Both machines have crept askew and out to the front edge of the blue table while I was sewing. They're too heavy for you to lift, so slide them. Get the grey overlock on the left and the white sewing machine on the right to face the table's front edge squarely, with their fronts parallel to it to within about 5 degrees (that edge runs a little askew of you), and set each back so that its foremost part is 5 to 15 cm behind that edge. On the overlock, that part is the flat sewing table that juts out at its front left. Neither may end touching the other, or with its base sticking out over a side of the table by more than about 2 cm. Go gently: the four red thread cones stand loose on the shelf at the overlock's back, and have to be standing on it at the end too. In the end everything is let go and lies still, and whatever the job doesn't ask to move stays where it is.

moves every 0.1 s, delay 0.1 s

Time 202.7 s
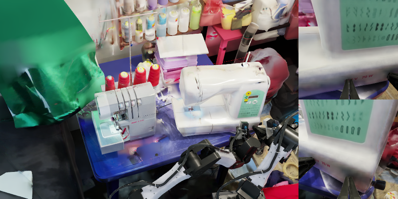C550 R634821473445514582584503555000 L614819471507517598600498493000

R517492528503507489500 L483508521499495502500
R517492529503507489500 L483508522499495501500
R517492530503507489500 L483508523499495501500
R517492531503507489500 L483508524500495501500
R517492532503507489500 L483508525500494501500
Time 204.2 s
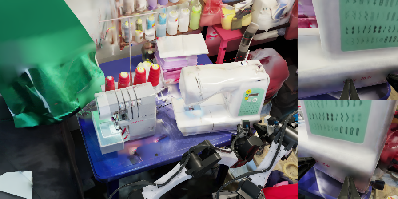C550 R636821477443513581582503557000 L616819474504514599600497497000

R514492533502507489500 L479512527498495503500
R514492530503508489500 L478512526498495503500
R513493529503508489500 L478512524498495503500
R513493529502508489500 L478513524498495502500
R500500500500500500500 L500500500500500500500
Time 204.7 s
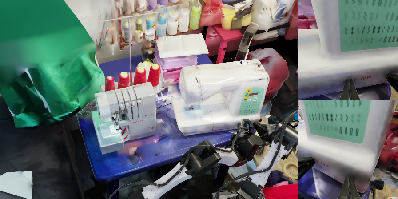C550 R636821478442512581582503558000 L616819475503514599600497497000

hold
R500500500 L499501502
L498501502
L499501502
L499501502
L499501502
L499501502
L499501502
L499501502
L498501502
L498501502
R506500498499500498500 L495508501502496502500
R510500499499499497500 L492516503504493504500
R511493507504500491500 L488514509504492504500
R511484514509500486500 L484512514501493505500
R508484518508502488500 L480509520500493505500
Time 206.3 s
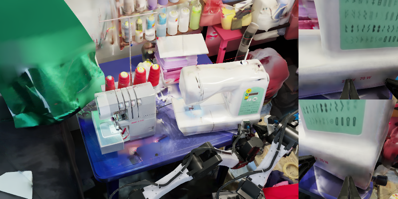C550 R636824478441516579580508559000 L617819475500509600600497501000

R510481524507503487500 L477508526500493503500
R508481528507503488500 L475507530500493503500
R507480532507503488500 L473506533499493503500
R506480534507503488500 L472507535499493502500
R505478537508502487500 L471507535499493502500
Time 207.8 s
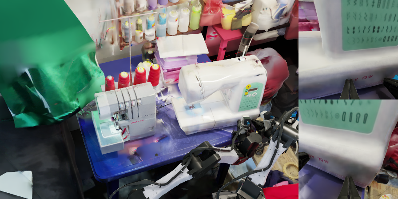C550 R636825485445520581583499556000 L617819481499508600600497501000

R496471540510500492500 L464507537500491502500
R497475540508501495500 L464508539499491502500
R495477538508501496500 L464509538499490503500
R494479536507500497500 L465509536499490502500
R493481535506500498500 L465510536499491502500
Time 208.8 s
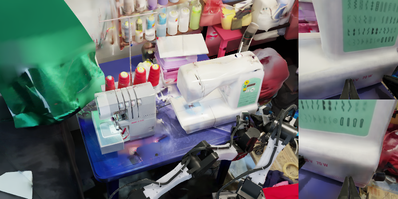C550 R636824493447516583584498554000 L617818487498507600600497502000

R488484537506500499500 L466512532498492503500
R486479540508500497500 L467512530498493503500
R490481536507500499500 L467512529498493503500
R491482531506501499500 L469513526498493503500
R492482529506501499500 L470513523498492503500
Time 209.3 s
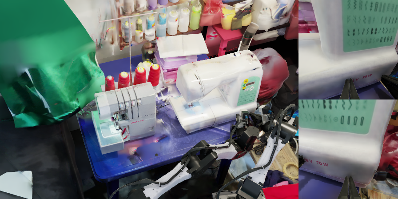C550 R636824495445513583583499555000 L616818489498507600600497502000

R492483528506501499500 L470513522498492503500
R493483528506501498500 L471513521498493503500
R493484528505501498500 L471513520498493503500
R494483528505501498500 L471513519498493503500
R494483528506501498500 L471513518498493503500
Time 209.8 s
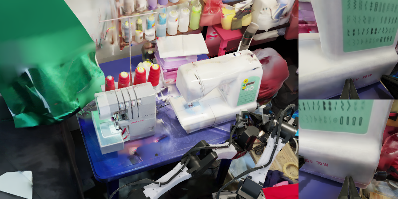C550 R635824496444510582583500556000 L616818489498507600600497502000

R495483528506502497500 L471513518498493503500
R495483528506502497500 L471513517498493503500
R495483529506503497500 L471513517498493503500
R495483529506503497500 L471513518498493504500
R495483530505503497500 L471513519498493504500
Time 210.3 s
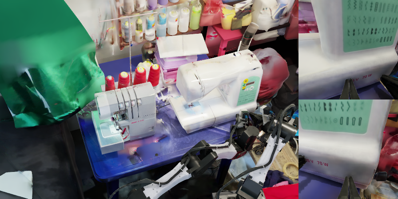C550 R635824496443508582582501557000 L616818489499507600600497502000

R495483530505503497500 L471513519498493504500
R495483530505503496500 L471513519498493504500
R495483530505504496500 L471513520498493504500
R495483530506504496500 L471513520498493504500
R495483530506504496500 L471513521498493504500
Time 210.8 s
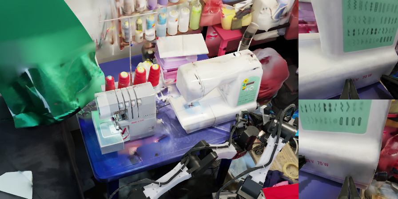C550 R635824496442507581581502558000 L616818489499507600600497502000

R495483531506504496500 L471513522498493504500
R495483532506504496500 L471513523498493504500
R495483533506504497500 L471513524498493503500
R495484533506504497500 L471513525498493503500
R494484534506505497500 L471514526498493503500
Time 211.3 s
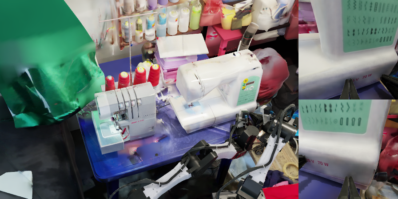C550 R635824496441506580581502559000 L616818490499507600600497501000

R494484534505505497500 L471514526498493503500
R494484534505505497500 L471513527498493503500
R494484534506505497500 L471514527498493503500
R494484534506505497500 L470514528498493503500
R492483537507506496500 L469513529499493503500
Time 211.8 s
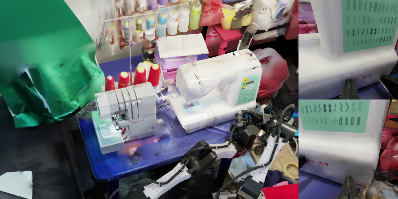C550 R635824497440505580580503560000 L616818490498507600600497503000

R493483536506505497500 L469514530498493503500
R494484534506506497500 L469514530498493503500
R494484532505506497500 L469514529498493503500
R494484531505506497500 L469514527498494503500
R494484530505506497500 L469514527498494503500
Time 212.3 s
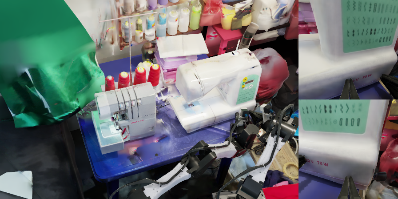C550 R635824499440504580580502560000 L616818491497507600600497503000

R494484530505506497500 L469514527498494503500
R500500500500500500500 L500500500500500500500
hold
R499500500 L498500502
L498501502
L498501502
L498500502
L498501502
L498500502
L498501502
L498501502
L498500502
L498501502
R503495493500500500540 L500495494500500500540
R507489486500500500540 L501490486500500500540
R515484483500503499534 L498485479500498501534
R523478483501506498512 L496476475500496500512
R524475478502504498505 L502460471502497497506
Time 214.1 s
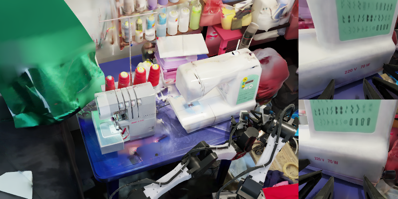C550 R635822494438505578578504562049 L616823489499510599600502501049

R521476476502503498500 L506450468503497495500
R513482481 L509454471503499494500
R507487487503499498500 L509464476503499494500
R504491491 L504474483502499496500
R504493492 L502479487501499497500
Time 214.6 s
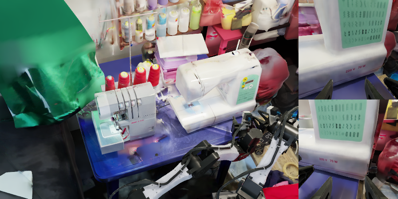C550 R639818490440504580580503560050 L617816484497508600600501503049

R505494492 L502479488501499497500
R505494493 L503478488501499496500
R504494494 L504478489502500496500
R502494497 L504481491502500496500
R501496499 L502489495
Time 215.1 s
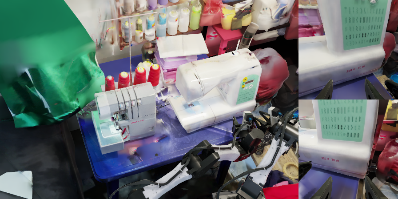C550 R640816489439504579579502561050 L618811481497507600600499503049

L500498499
L499503501
L499504501
L499504501
L499504501
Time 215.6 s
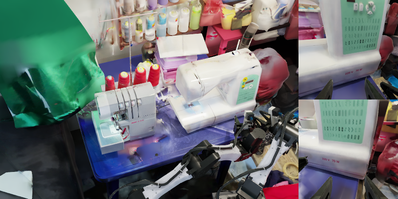C550 R640816488439504579579501561050 L618810481496507600600497504049

L500503501
L500502501
L500502501
L500502501
L501502500
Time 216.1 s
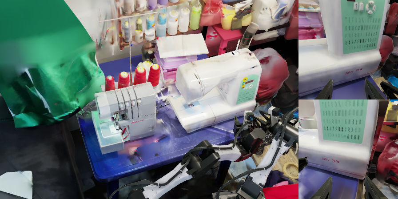C550 R640816488439504579579501561050 L618810481496507600600497504049

L501502500
L501502500
L500502500
L500502500
L500502500
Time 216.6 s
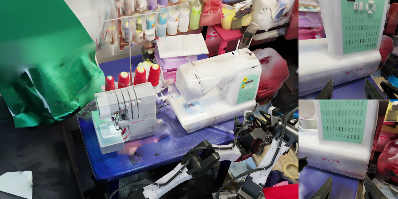C550 R640816488439504579579501561050 L618810481496507600600497504049

hold
L500502500
L501502500
L501502500
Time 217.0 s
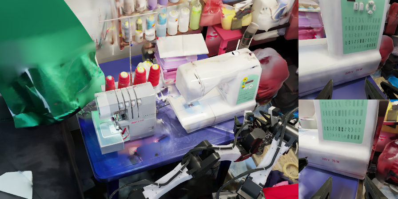C550 R640816488439504579579501561050 L618810481496507600600497504049

L500502500
hold
L501502500
L500502500
hold
L500502500
L500502500
done
